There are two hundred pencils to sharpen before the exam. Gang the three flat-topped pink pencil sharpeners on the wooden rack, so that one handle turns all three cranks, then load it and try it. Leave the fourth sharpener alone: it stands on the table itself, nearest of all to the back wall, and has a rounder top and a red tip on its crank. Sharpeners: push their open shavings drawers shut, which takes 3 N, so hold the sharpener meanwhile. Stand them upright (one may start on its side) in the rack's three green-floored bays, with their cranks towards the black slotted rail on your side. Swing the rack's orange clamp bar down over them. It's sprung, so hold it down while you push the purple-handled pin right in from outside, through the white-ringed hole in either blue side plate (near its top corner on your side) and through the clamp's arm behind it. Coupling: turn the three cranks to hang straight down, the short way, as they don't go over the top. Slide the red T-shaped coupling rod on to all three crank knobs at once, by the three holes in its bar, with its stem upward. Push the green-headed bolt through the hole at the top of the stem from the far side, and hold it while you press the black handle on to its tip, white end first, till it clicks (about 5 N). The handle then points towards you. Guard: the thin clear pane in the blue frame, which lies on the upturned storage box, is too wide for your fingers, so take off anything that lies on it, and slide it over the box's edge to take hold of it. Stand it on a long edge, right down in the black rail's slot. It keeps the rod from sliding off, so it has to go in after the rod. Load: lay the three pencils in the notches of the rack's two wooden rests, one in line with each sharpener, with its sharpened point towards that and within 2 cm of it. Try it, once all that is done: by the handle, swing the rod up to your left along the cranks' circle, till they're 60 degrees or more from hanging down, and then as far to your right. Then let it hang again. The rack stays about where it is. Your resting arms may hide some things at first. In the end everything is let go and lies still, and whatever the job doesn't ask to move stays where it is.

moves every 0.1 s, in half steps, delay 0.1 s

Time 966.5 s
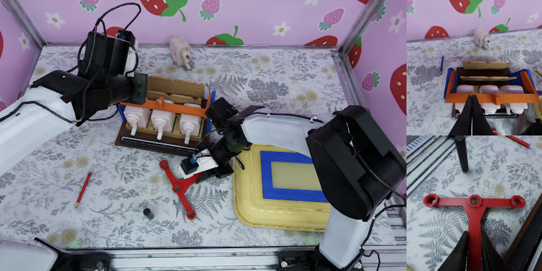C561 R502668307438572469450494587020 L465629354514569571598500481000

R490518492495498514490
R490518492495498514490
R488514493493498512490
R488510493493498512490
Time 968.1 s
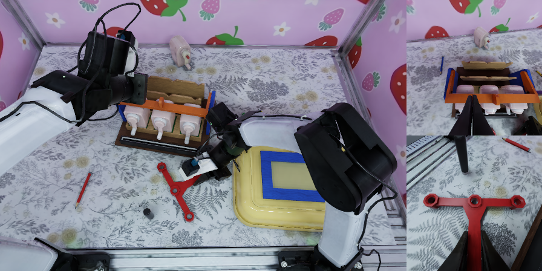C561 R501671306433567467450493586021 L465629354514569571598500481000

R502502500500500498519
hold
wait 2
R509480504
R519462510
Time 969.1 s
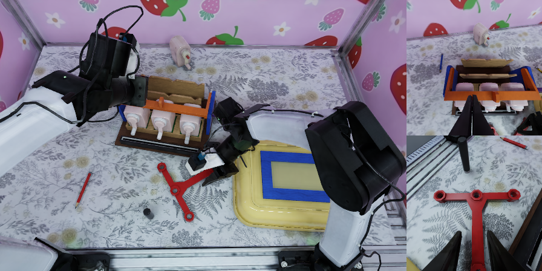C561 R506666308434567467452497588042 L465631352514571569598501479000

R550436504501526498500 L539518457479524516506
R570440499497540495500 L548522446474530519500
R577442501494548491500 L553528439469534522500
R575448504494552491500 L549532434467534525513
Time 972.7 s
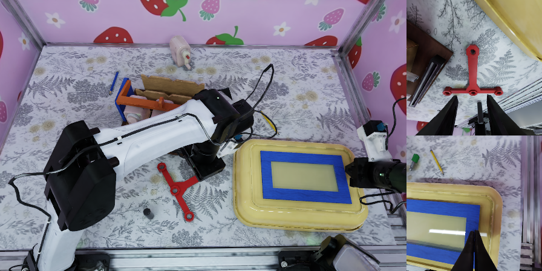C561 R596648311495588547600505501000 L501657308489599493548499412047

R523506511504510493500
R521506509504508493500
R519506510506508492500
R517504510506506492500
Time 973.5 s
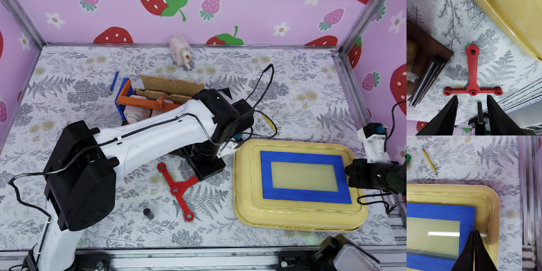C561 R598651311497588547600505498000 L501657308489599493548499412047

R515492509506506492500
R510492508506504492500
R508490506505502495500
R505492503
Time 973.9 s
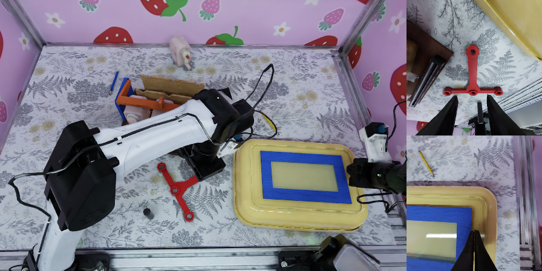C561 R600651312500587549600502496000 L501657308489599493548499412047

R502496501
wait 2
L496518501
L492536500500498500500
L487554497
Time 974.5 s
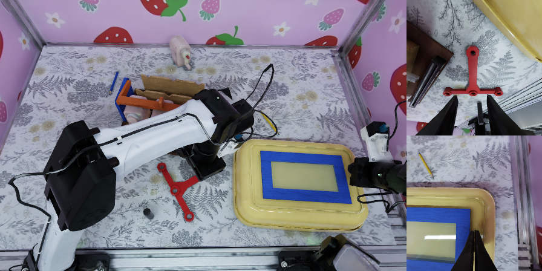C561 R600650312501587550600501496000 L501657308490599493548499412047

L482558494497498503500
L487552499
L492536502
L494534500
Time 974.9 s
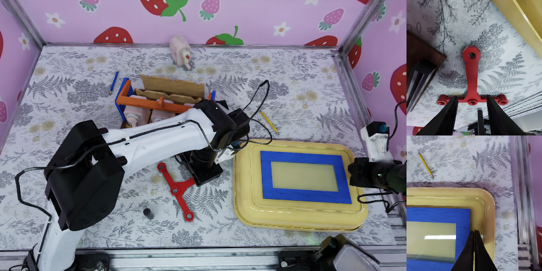C561 R600650312501587550600501496000 L500665307489599492548499412047

L491530498
L489530497
L489530497
L489530497
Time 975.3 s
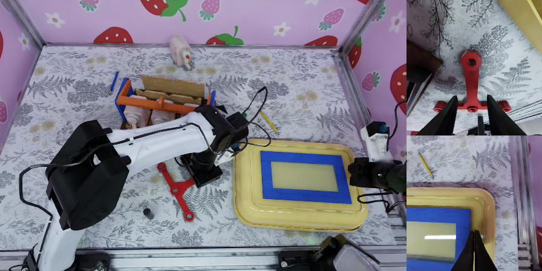C561 R600650312501587550600501496000 L500668307490599493548499412047

L488524495
L486522495
L486522495
L486520495
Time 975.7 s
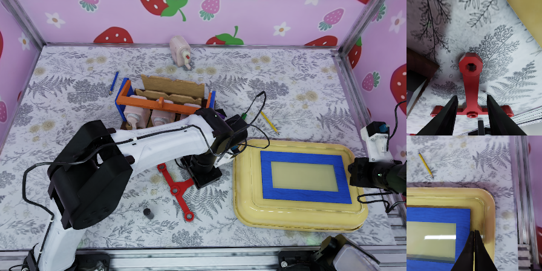C561 R600650312501587550600501496000 L500670307490599493548499412047

L486516495
L486512495
L486510495
L486510495
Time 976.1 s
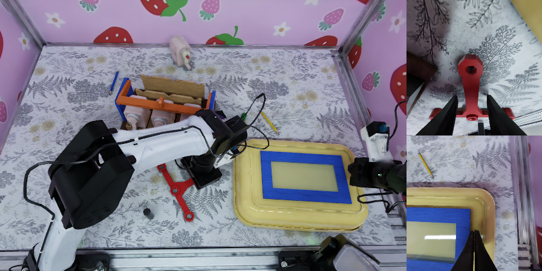C561 R600650312501587550600501496000 L500671307490599494548499412047

L486510493497498505500
L486508495
L491506498
L494502500
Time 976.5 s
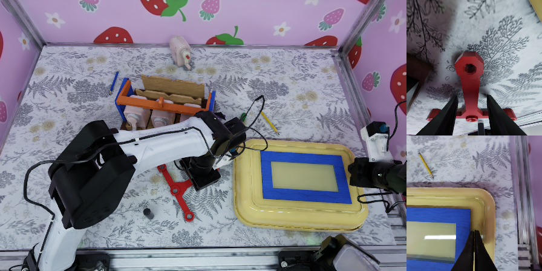C561 R600650312501587550600501496000 L499672307489599493548499412047

L496500501
hold
hold
L500500500500500500460
L498500500500500500460
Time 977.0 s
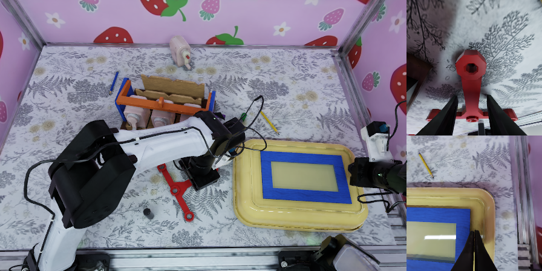C561 R600650312501587550600501496000 L499673307488599492548499412037

L498500500500500500473
L500500500500500500481
L500500500500500500481
L500500500500500500481
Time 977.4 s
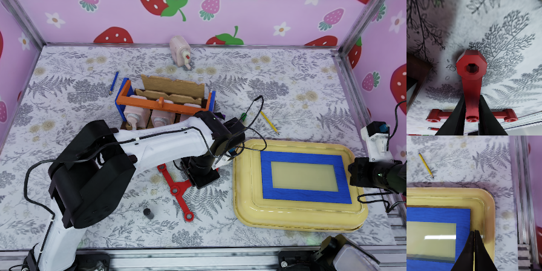C561 R600650312501587550600501496000 L499673307488599492548499413019

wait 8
L498484500
L498468500
L489452507507496494490
L480436511512490491490
L470430522524484481490
L467428533535480475490
L468436543542478471490
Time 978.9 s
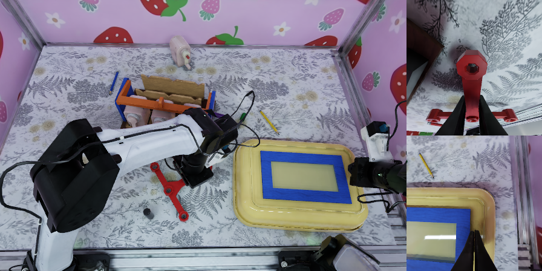C561 R600650312501587550600501496000 L493668306490599494553500415019

L472444551545476468490
L475450556547474467490
L477450557549474467490
L480446561551474466490
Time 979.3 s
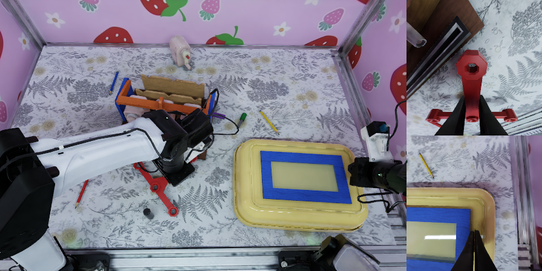C561 R600650312501587550600501496000 L484664309500600509563507422020

L481442563553474466490
L479440565553474466490
L477438566553474466490
L478436568553474466490
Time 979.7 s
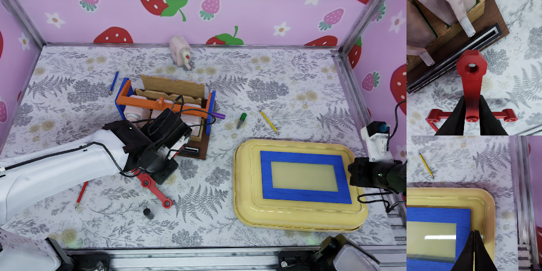C561 R600650312501587550600501496000 L476661313509596528573513433020

L477434566555474465490
L476432568555474465490
L476430568557474465490
L475426570557474465490
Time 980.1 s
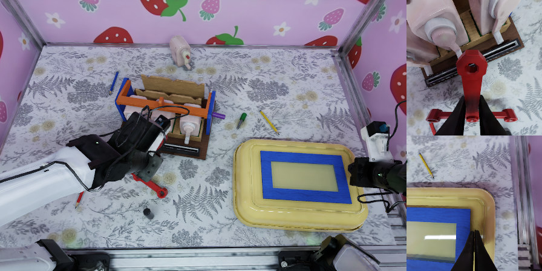C561 R600650312501587550600501496000 L468658318516586549583515447020

L474422569557474465490
L474418569559474462490
L472416569559474462490
L472414567561474464490
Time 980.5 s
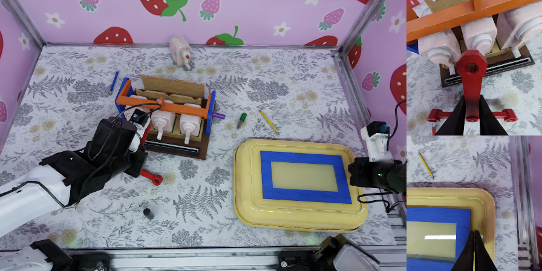C561 R600650312501587550600501496000 L462656322517575563590514459020

L472410567561476464490
L486414557550482471490
L490414556550484471490
L491418554551484473490
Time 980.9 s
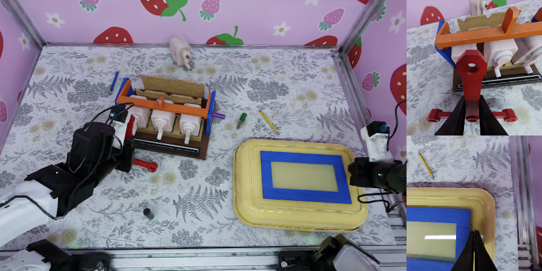C561 R600650312501587550600501496000 L456653327517561578596509472020

L490426544545486476490
L500434539540490479490
L512438538536492480490
L515448535533494483490
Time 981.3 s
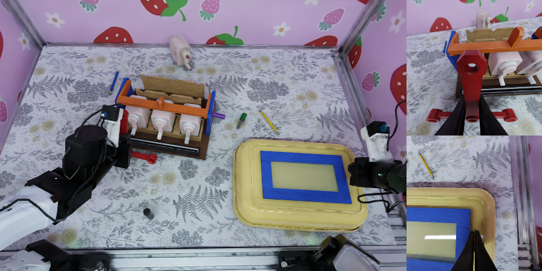C561 R600650312501587550600501496000 L454653330516553583597507477020

L516458531528494487490
L515456527526496487490
L517454525526496487490
L520456524524498488490
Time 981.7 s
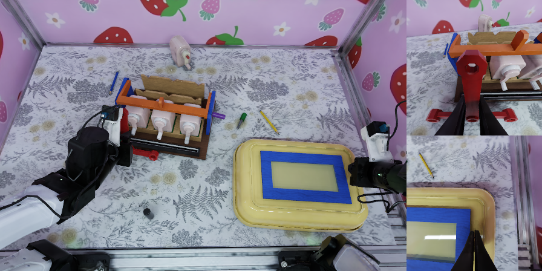C561 R600650312501587550600501496000 L454654332515550585598506480020

L520460522522498490490
L516458521522498490490
L513454519522498490490
L513452519522498488490
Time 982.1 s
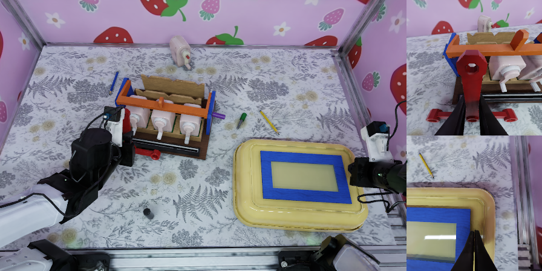C561 R600650312501587550600501496000 L455655332515549586598505480020

L513452517520498489490
L513454517518498491490
L512454515518500491490
L510456516518500491490
